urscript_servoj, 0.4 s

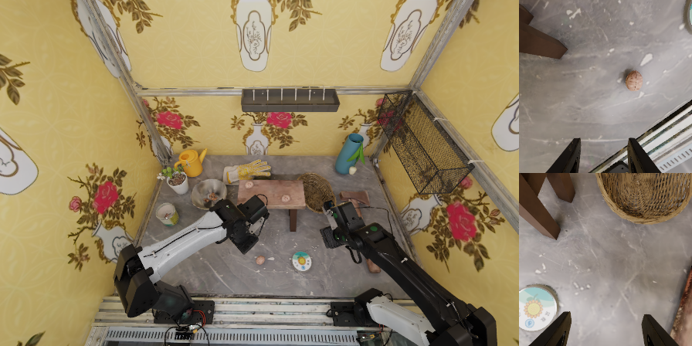R joints 24 62 47 -49 6 3, 241 -222 128, 45 8 -89, 31 -95 8, 61. L joints -49 86 75 -71 -2 -3, 195 96 152, 11 -7 -99, -71 -70 -3, 40. Camera -95 25 890, 63 3 -77, 1 -100 -2
servoj([0.4175, 1.0737, 0.8202, -0.8528, 0.1061, 0.0534]) # right
rq_move(80) # right
servoj([-0.8546, 1.5050, 1.3139, -1.2472, -0.0391, -0.0452]) # left
rq_move(140) # left

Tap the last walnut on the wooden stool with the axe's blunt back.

servoj([-0.1508, 1.2070, 0.8754, -0.6978, -0.1285, -0.2573]) # right
rq_move(79) # right
servoj([-0.9879, 1.7328, 1.3584, -1.1858, 0.0006, -0.1212]) # left
